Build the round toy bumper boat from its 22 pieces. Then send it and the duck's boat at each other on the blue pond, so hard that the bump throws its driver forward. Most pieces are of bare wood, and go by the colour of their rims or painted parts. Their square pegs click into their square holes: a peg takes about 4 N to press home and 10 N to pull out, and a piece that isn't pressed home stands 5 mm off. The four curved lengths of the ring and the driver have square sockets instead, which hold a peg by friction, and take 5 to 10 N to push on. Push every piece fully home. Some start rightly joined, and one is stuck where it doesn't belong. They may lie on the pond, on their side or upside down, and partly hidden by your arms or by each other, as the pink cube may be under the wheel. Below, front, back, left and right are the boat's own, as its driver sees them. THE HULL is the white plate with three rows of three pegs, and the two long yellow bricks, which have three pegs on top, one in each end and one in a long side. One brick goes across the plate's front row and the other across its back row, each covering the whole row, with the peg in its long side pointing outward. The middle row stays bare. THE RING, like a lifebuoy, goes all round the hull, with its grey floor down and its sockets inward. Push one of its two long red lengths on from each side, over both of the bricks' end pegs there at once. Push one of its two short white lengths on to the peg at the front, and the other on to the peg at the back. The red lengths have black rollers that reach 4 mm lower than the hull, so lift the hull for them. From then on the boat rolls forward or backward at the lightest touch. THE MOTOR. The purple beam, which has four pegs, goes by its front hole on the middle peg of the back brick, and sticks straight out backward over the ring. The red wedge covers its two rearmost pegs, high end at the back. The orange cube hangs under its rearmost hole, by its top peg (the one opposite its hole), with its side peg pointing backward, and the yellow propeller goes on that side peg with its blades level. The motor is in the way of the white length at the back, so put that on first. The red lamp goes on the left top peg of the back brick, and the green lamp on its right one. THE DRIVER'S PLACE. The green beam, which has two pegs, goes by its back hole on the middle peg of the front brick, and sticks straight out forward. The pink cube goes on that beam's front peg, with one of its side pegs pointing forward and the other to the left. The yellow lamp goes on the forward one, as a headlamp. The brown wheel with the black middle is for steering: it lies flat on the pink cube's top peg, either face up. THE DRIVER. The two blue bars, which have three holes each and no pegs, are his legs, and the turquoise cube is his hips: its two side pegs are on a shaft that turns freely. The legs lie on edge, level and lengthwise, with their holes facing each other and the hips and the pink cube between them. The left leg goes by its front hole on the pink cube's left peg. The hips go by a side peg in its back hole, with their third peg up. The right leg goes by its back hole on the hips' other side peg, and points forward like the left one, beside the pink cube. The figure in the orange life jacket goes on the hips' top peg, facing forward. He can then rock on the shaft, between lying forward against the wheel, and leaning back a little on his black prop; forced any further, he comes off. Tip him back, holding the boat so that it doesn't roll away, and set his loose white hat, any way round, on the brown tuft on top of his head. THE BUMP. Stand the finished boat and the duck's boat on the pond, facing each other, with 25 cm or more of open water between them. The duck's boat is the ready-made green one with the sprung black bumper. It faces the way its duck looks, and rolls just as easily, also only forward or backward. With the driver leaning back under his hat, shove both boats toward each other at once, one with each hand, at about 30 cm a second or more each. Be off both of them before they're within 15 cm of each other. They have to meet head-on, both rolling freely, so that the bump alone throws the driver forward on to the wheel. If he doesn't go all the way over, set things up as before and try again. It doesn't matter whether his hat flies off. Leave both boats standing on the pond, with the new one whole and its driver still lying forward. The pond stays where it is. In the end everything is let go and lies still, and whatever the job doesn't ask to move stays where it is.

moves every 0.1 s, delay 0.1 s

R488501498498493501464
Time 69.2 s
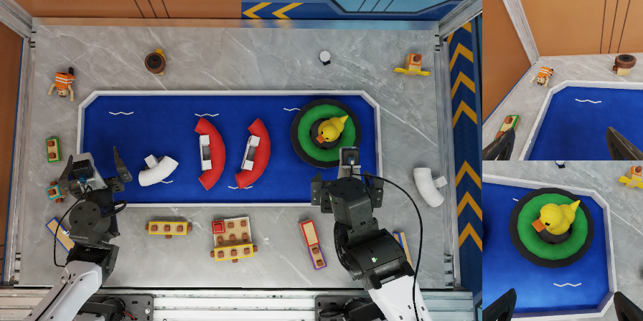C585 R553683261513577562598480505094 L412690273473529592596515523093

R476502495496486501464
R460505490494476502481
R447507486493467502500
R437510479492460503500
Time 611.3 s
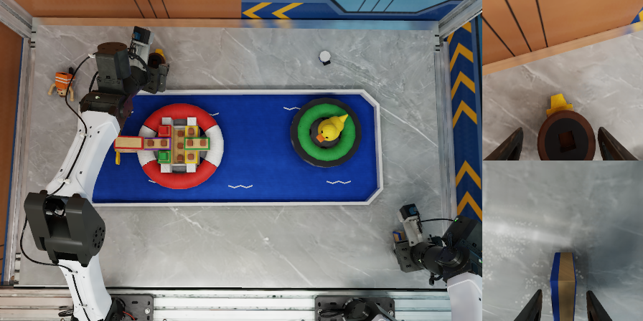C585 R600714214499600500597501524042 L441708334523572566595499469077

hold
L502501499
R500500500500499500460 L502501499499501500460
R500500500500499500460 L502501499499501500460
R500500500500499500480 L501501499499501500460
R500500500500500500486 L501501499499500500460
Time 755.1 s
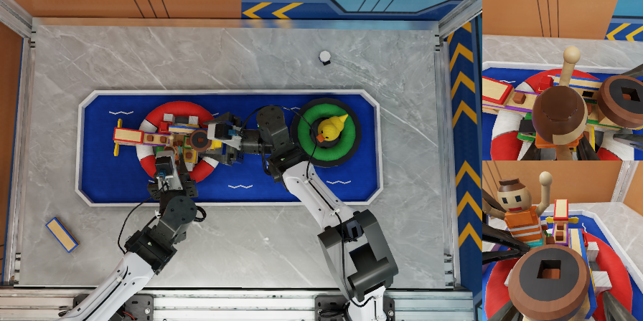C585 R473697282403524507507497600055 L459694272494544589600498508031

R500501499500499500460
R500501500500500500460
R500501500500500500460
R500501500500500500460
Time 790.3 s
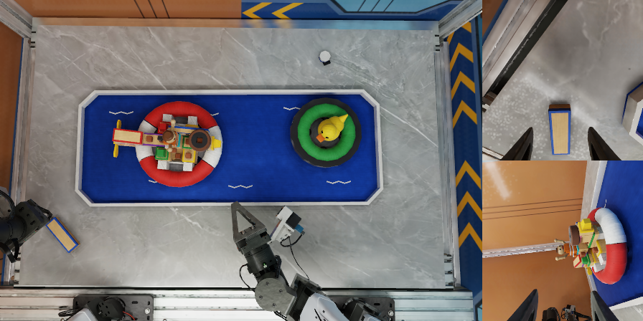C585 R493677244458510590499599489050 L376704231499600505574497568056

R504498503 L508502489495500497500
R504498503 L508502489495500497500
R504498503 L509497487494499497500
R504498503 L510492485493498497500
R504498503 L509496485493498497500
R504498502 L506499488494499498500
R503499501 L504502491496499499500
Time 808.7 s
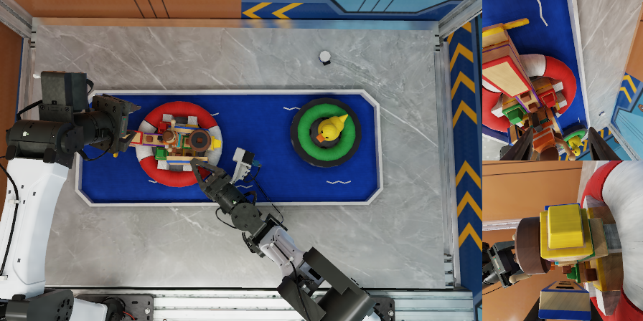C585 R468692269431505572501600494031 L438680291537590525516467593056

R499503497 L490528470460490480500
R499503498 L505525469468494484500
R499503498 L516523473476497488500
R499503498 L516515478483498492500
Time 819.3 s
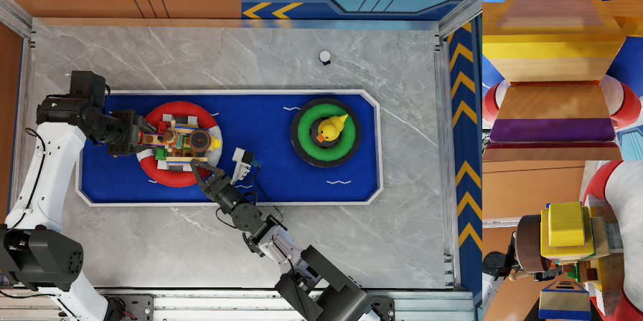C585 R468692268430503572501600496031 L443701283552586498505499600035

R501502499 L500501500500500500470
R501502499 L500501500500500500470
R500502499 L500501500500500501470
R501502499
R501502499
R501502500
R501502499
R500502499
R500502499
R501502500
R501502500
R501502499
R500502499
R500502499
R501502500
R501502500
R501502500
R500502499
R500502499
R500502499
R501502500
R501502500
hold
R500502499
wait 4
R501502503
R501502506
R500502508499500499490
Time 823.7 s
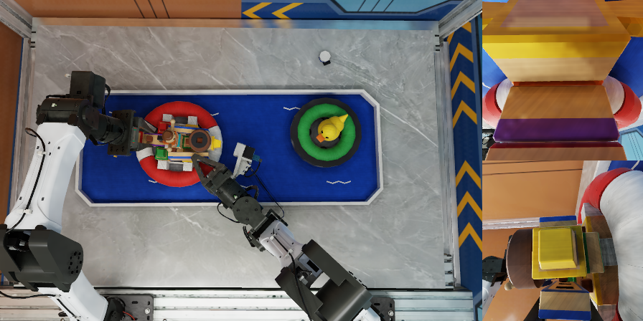C585 R469694272430504571502600496031 L443701283551586498505499600030

R497502505
R496504504499501498490
R496506504498501498490 L502499500
R497505504 L502499500
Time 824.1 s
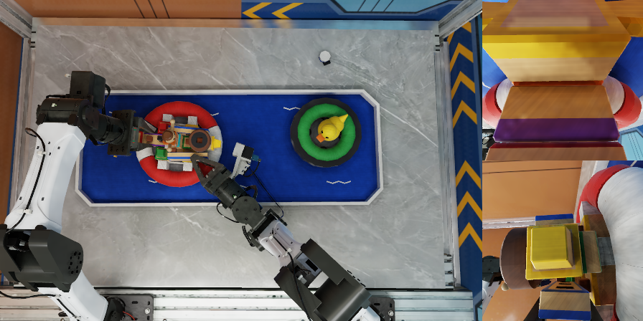C585 R468694271430505571502600496031 L443701283551586498505499600030

R496508504498501497490 L503499500
R497510504497501497490 L503499500
R497511504497501496490 L503499500500501498490
R498513504497501496490 L504499500
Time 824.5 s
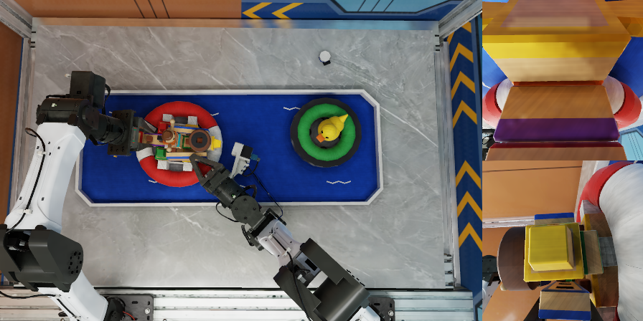C585 R467694272429505571502600496031 L443701283551586498505499600030

R500511505497502497490 L504499500
R503510507497503497490 L503499500
R503510506497503497490 L503499500
R502510505497503497490 L503499500
R501510504497502497490 L503499500
R502510504497502497490 L503499500
R502510504497502497490 L503499500
R501510504497502497490 L503499500
R501510504497502497490 L503499500
R501509504497502497490 L503499500
R501510504497502497490 L503499500
R501510504497502497490 L503499500
R501510504497502497490 L503499500
R501510504497502497490 L503499500
R501510504497502497490 L502499499
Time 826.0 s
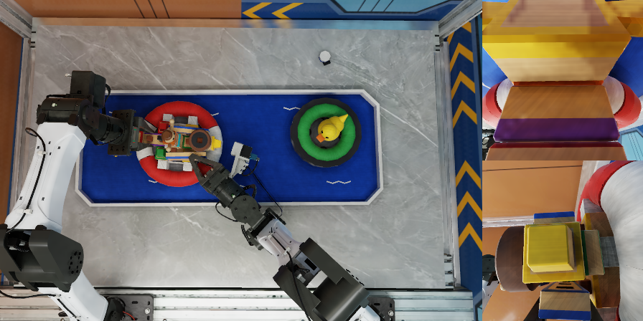C585 R467694272429504570502600496031 L444701283551586498505499600031

R501509504497502497490 L502499499
R501509503497502497490 L502499499
R501509503497502497490 L502500498
R502509503497502497490 L502500498
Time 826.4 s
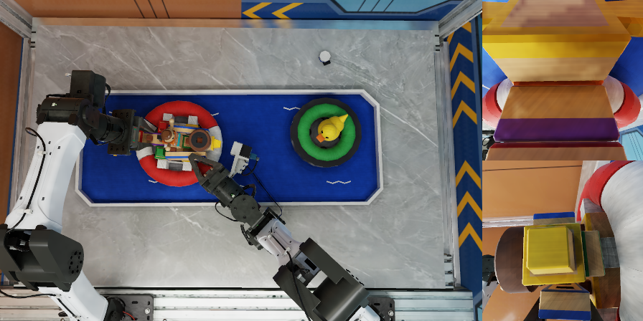C585 R467694272429505570502600496031 L443701283551586498506499600031

R502509503497502498490 L502500498
R502509503497502498490 L502500498
R502509503497502498490 L502500498
R502509503497502498490 L502500498
R502509503497502498490 L502500498
R502509502497502498490 L502500498
R502509502497502498490 L502500498
R502509503497502498490 L502500498
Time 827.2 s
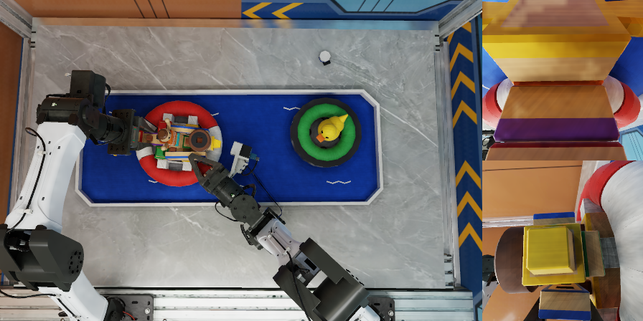C585 R467694272429505570502600496031 L443701283551586498506499600031

R502509503497502498490 L502500498
R502509502497502498490 L502500498
R502509502497502498490 L503500498
R502509502497502498490 L502500498
R501507497498502498490 L501500499
R500506492498501498490 L500500500500500500490
R501505491
R503503490499501499490
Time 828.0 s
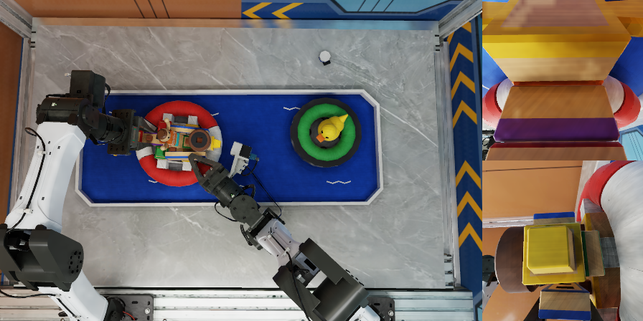C585 R467694272430505571502600496031 L443701283551586498506498600031

R503501489
R503499487500499500490
R501498487
R502496487500499500490 L498500500
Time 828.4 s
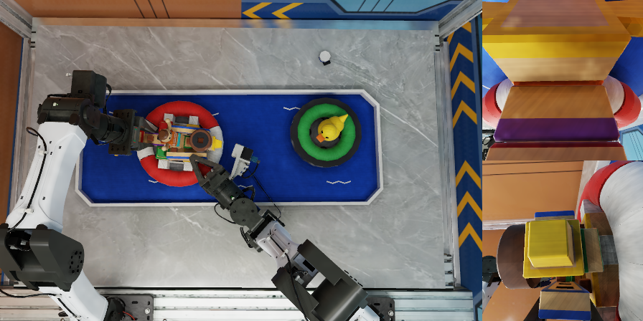C585 R468695271432504573502600497031 L444701283552586498507499600031

R502493487 L497500501
R502493487 L496500501
R501493489 L496500501
R500493490 L496500501
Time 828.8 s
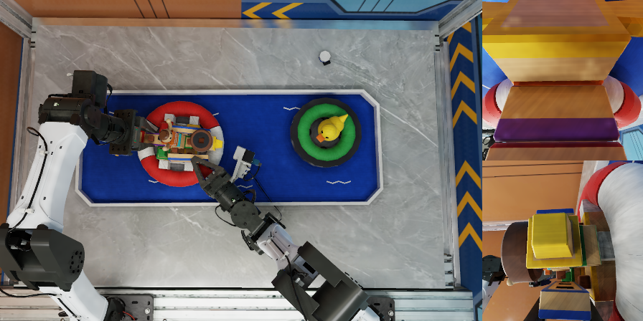C585 R469694270433504574502600497031 L444701283552586498507499600031

R499494490 L496500501
R499493490 L496500501
R499494490 L497500501
R499493491 L498500500
R499494491500497501490
R499493491500497501490
R499493491500497501490
R499493490500497501490
R499494491500497501490
R499493491500497501490
R499493491
R499494490500497501490
R499493491
R499493491
R499493491500497501490
R499493491500497501490
R499493491500497501490
R499494491500497501490
R499493490500497501490
R499494492
R498493492
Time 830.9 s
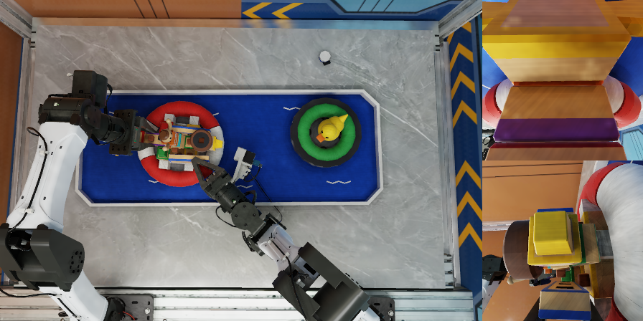C585 R469694270433504574502600496031 L444701283552586498507499600031

R498494493
R498494493
R499493496
R500492498499497501490
R500491501499497501490
R501491502
R498492499500497501490
R497493498
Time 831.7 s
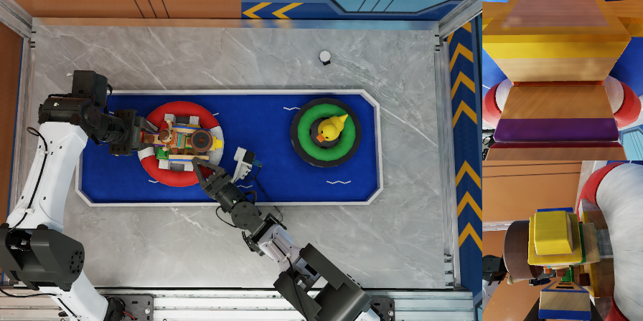C585 R469694270432505573503600496031 L444701283552586498507499600031

R497493498
R497493498
R497493498
R497493498
R498494498
R498494498
R498494499
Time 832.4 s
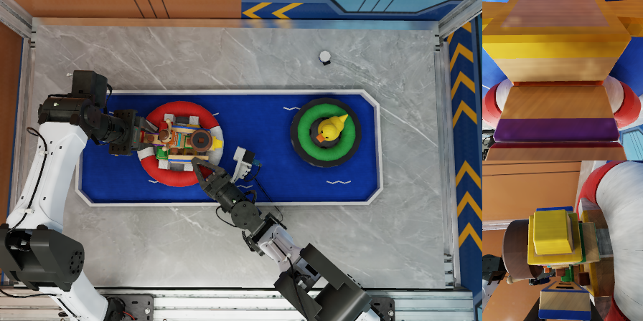C585 R468695269431506572503600495031 L444701283551586498506499600031

R499493499
R500488500503500503490
R499484501504500504490
R500484501504500504490
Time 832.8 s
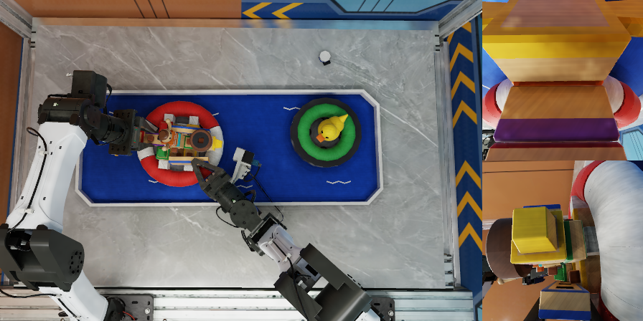C585 R468697269431509572506600493031 L444701283551586498506499600031

R500484501504500504490
R499485501504500504490
R499485501504500504490
R500484501504500504490
R500484501504500504490
R499485501504500504490
R499484501504500504490
R500484501504500504490
R500484501504500504490
R499485500503500504490
R499484501504500504490
R500485501504500504490
R500484501504500504490
R499484501504500504490
R501485497503500503490
R503485493502500502490
R503485493
R505485493502501502490
R504486493502501502490
R504486492502501502490
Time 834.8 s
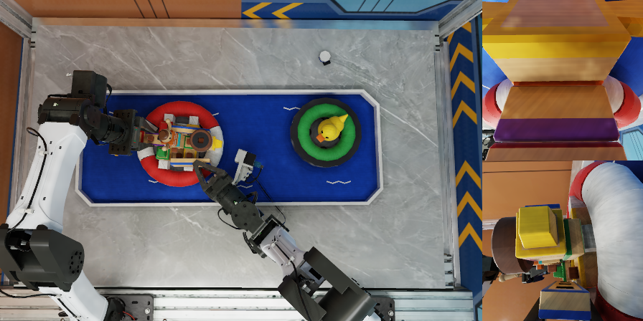C585 R470697268431512572508599491031 L444701283551586498506499600031

R503484492502501502490
R503482492503501503490
R503482495503501503490
R502482497503501504490
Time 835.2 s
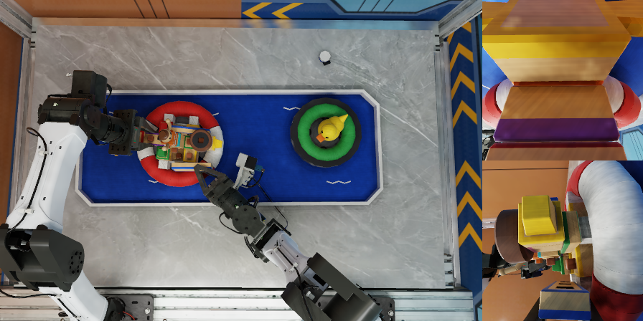C585 R470697265431514571510599489031 L444701283551586498506499600031

R501482500504501504490
R501482500504501505490
R501482500504501505490
R501482500504501505490
R501482500504501505490
R501483500504501505490
R501483500504501505490
R501483500504501505490
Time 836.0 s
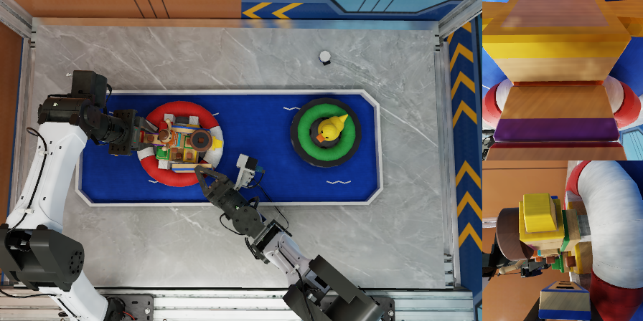C585 R471697265431515571510599489031 L444701283551586498506499600031

R500483500504501505490
R500483501504501505490
R500483501504501505490
R500483501504501505490
R500483501504501505490
R500483501504501505490
R500483501504501504490
R500485501504501504490
R500490500503501503490
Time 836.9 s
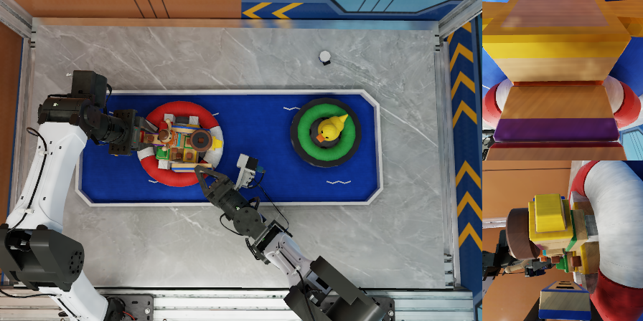C585 R471694265431512571508599490031 L444701283551586498506499600031

R500495500
R500497500
R500498500
R500498500
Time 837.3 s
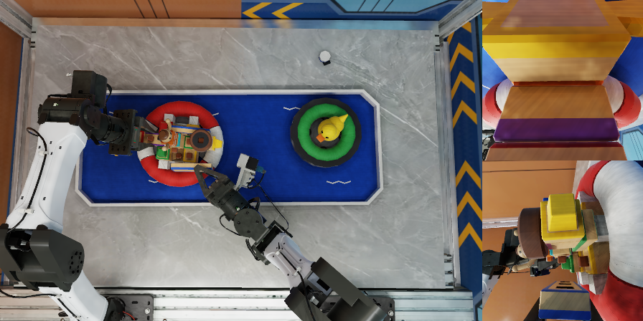C585 R471693265431511572507599492031 L444701283551586498506499600031

R500498500
hold
R496498502502503502490
R492498503503506503490
R492498503503505502490
R492502507503507502490
R494507510503508501490
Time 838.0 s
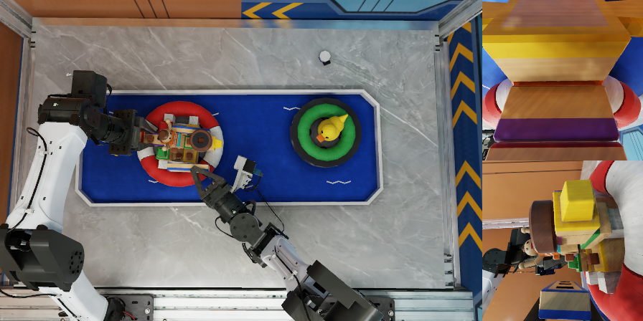C585 R469690264434506575503600495031 L444701283551586498506499600031

R494510511503509500490
R494511509502508500490
R495508509503508500490
R498508508502506500490
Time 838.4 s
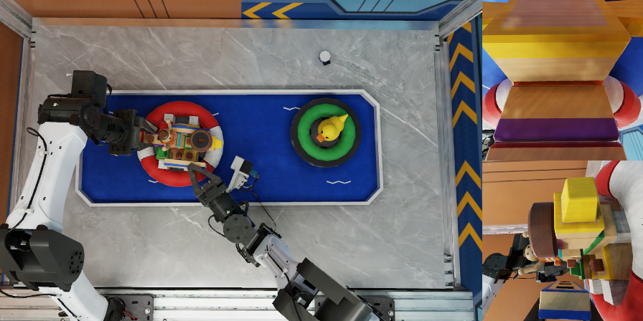C585 R467690266439503579501600497031 L444701283551586498506499600031

R501510507500504499490
R501511505500503498490
R500511504
R500511504
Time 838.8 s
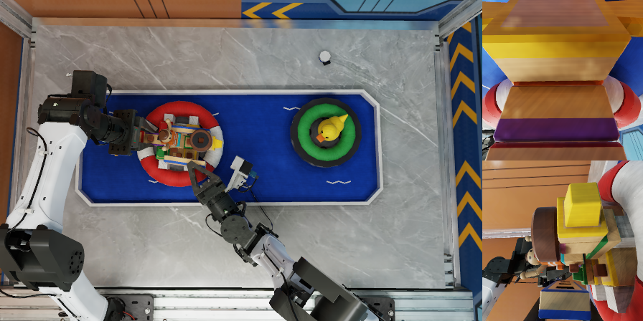C585 R467690267442502581500600498031 L444701283551586498506499600031

R499511503
R498511503
R498511503
R498511503
R498511503
R498511503
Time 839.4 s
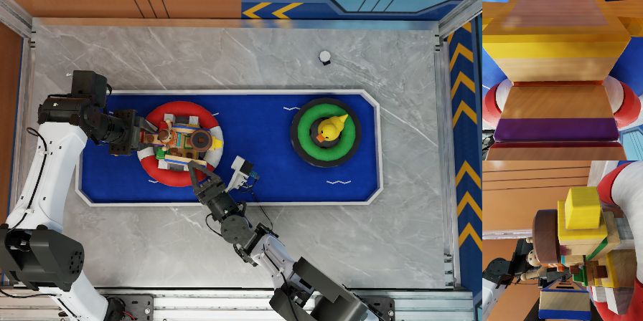C585 R467690268442502582500600498031 L444701283551586498506499600031

R499510502
R499506502
R500502501
hold
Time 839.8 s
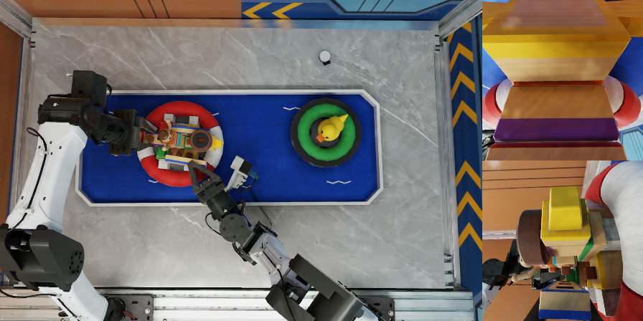C585 R467693268442503582502600497031 L444701283551586498506499600031

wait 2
R500502504
R501503507500500499490
R501504508
R500503507
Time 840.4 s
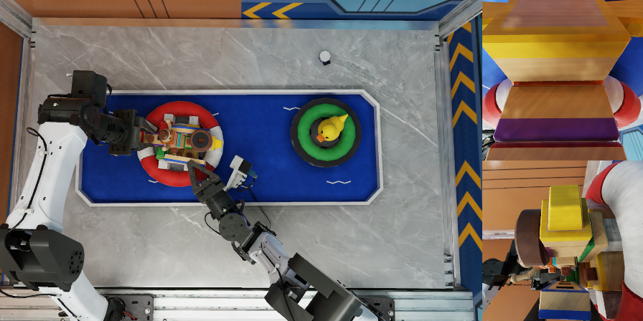C585 R467693268442503582502600498031 L444701283551586498506499600031

R501503507
R503502507499500498490
R504502507499501498490
R506503508499502498490
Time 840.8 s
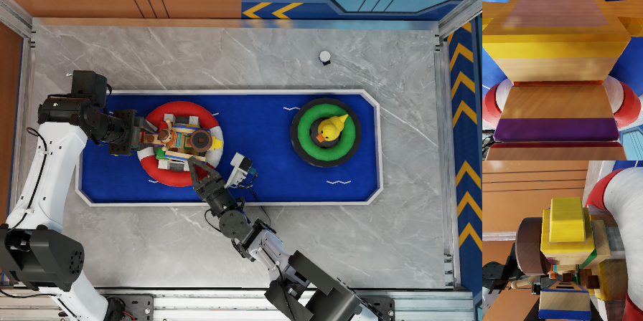C585 R467693270443502582501600498031 L444701283551586498506499600031

R507503510499503498490
R508502511499504498490
R509505510499504498490
R511508509498504497490 L499500500
